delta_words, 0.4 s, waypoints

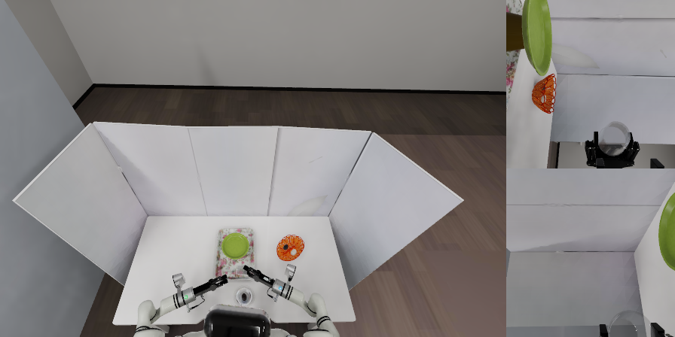R 3 1110 367, -90 1 44, 1 100 0, 50. L -99 1108 325, 91 0 41, 0 -100 0, 53. Camera 1339, 2 74 67, 100 -3 0

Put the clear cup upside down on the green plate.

R left 1 tipaway 0 close 3 L right 42 down 1 away 38 tipright 1 open 1
